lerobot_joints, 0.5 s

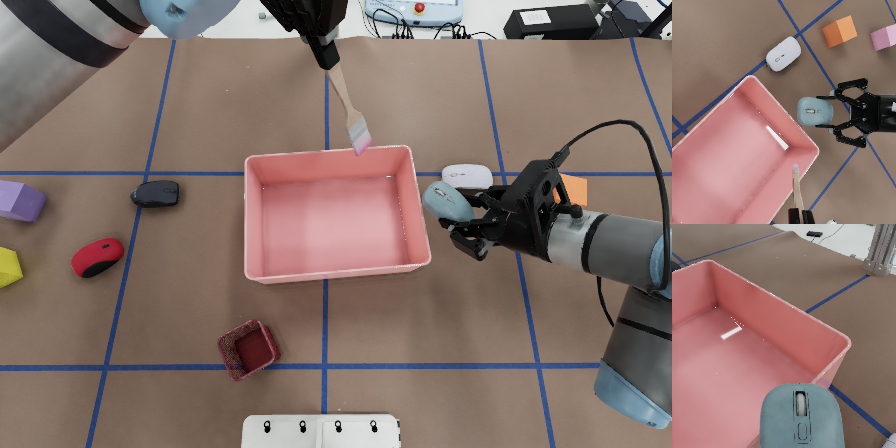R joints 29 -85 103 -26 89 28, 452 -231 135, 49 51 -71, 73 -68 2, 56. L joints -54 -155 -83 -72 -153 -12, 532 -14 394, -30 -36 -88, -58 -67 47, 6. Camera 228 -18 684, 34 -1 -94, -1 -100 1
{"right_j1.pos": 29.1, "right_j2.pos": -85.3, "right_j3.pos": 102.6, "right_j4.pos": -26.3, "right_j5.pos": 89.0, "right_j6.pos": 28.1, "right_grip.pos": 64, "left_j1.pos": -54.1, "left_j2.pos": -155.2, "left_j3.pos": -83.1, "left_j4.pos": -71.5, "left_j5.pos": -152.6, "left_j6.pos": -12.0, "left_grip.pos": 7}

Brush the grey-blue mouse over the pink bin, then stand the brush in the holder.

{"right_j1.pos": 25.1, "right_j2.pos": -69.0, "right_j3.pos": 99.3, "right_j4.pos": -26.7, "right_j5.pos": 80.5, "right_j6.pos": 25.9, "right_grip.pos": 18, "left_j1.pos": -54.1, "left_j2.pos": -155.2, "left_j3.pos": -83.1, "left_j4.pos": -71.4, "left_j5.pos": -152.6, "left_j6.pos": -11.9, "left_grip.pos": 0}
